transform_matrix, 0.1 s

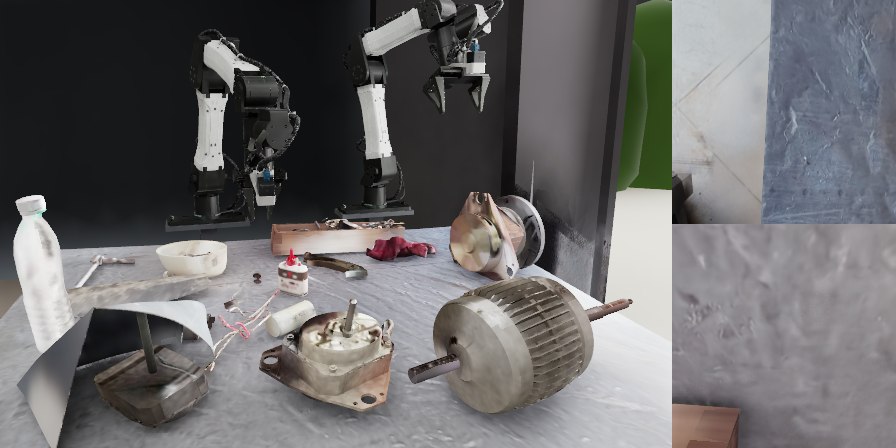R 337 -137 106, 1 -1 -100, -1 -100 1, 30. L 254 344 307, 44 2 -90, 3 -100 0, 94. Camera 1408 -282 369, -93 26 -26, 27 96 0
right matrix: 1.000 -0.006 0.010 0.337 -0.006 -1.000 -0.006 -0.137 0.010 0.006 -1.000 0.106; gripper: 0.030
left matrix: 0.898 0.033 0.439 0.254 0.028 -0.999 0.018 0.344 0.439 -0.003 -0.898 0.307; gripper: 0.094

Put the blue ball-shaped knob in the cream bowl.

right matrix: 0.996 -0.084 0.029 0.306 -0.084 -0.996 -0.004 -0.066 0.029 0.001 -1.000 0.116
left matrix: 0.897 -0.012 0.442 0.254 -0.004 -1.000 -0.019 0.340 0.442 0.015 -0.897 0.310
